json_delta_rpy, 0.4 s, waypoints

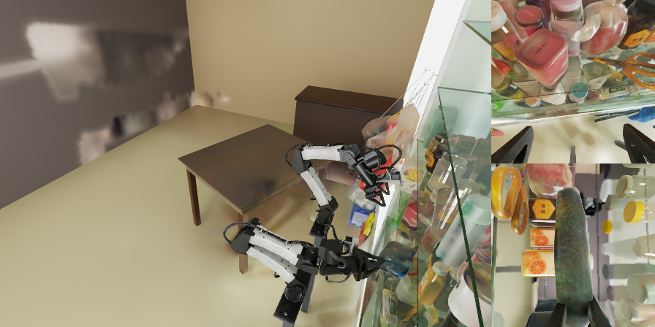R 253 -139 375, 87 50 7, -7 -1 100, 17. L 233 199 397, 74 -9 -67, -11 -99 1, 89. Camera 129 -884 1160, -39 74 -54, 89 46 0

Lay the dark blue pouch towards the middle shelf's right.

{"right": {"position": {"x": -3.1, "y": -63.5, "z": -32.3}, "rotation": {"roll": -1.7, "pitch": 6.9, "yaw": -16.2}, "grip": 0.03}, "left": {"position": {"x": 44.2, "y": -41.3, "z": 12.1}, "rotation": {"roll": -2.4, "pitch": -20.2, "yaw": 1.8}, "grip": 0.93}}
